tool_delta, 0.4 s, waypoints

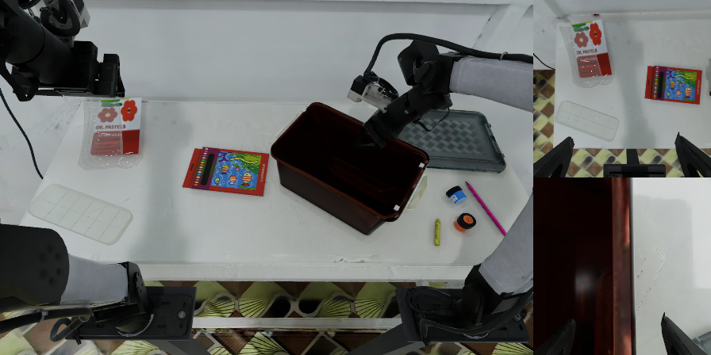R 235 548 504, -47 87 16, 59 17 79, 75. L -273 333 399, 1 88 48, 100 1 -2, 92. Camera 654, 1 82 58, 100 -2 0

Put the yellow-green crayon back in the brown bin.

R520504470497504496501 L500500500
